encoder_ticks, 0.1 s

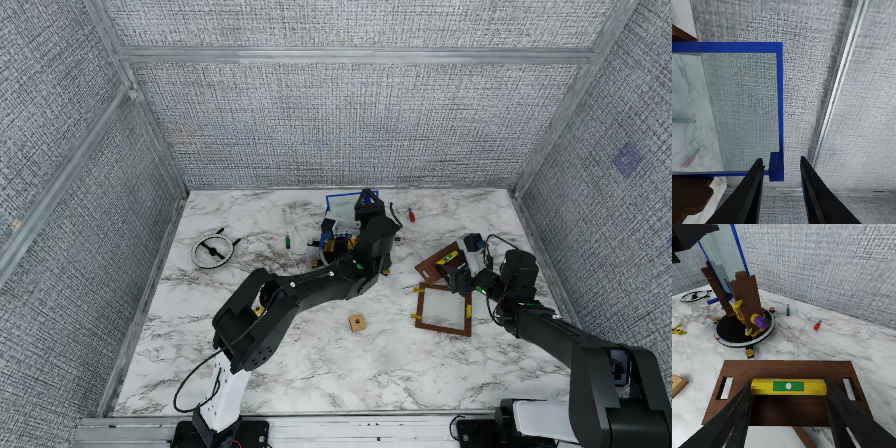R joints -3 78 29 22 -34 -15, 367 -229 139, 77 52 -37, 56 -83 0, 68. L joints -48 118 82 34 -51 -98, 470 -19 258, 100 6 -1, 0 13 99, 38. Camera -119 60 885, 63 0 -78, -1 -100 0
2015,2933,2382,2304,1661,1875,68,1507,3388,2982,2437,1463,928,38

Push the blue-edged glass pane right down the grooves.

2015,2933,2382,2304,1661,1875,27,1506,3391,2982,2432,1466,923,39
